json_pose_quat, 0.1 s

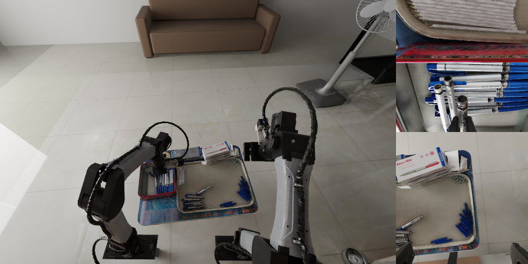R 275 -274 312, 48 0 -88, 1 -100 0, 93. L 309 135 75, 2 1 -100, -99 -16 -2, 8. Camera -53 -47 824, 64 0 -76, 1 -100 1
{"right": {"position": [0.275, -0.274, 0.312], "rotation": [0.001, 0.970, 0.005, 0.245], "gripper": 0.093}, "left": {"position": [0.309, 0.135, 0.075], "rotation": [0.008, -0.760, 0.650, -0.004], "gripper": 0.008}}

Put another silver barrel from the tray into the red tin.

{"left": {"position": [0.308, 0.137, 0.053], "rotation": [0.000, -0.763, 0.647, 0.005], "gripper": 0.005}}
